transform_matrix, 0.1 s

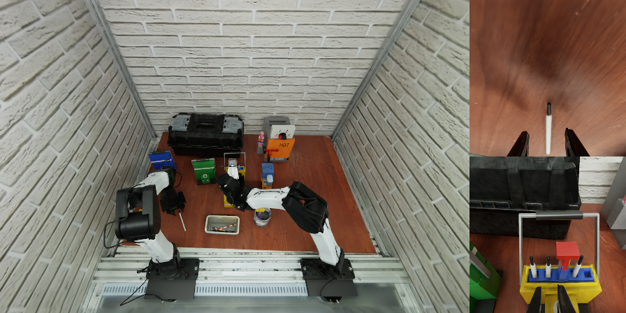R 400 74 114, 94 3 -35, 4 -100 1, 13. L 229 326 33, -16 -8 -98, 45 -89 0, 32. Camera -117 68 885, 62 0 -78, 0 -100 1
right matrix: 0.346 0.036 0.938 0.400 0.019 -0.999 0.032 0.074 0.938 0.007 -0.346 0.114; gripper: 0.013
left matrix: 0.879 0.449 -0.158 0.229 0.443 -0.894 -0.076 0.326 -0.175 -0.003 -0.985 0.033; gripper: 0.032

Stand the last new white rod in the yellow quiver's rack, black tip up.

right matrix: 0.347 0.037 0.937 0.400 0.022 -0.999 0.031 0.073 0.938 0.009 -0.348 0.114
left matrix: 0.884 0.443 -0.150 0.229 0.435 -0.896 -0.086 0.325 -0.173 0.011 -0.985 0.024; gripper: 0.031
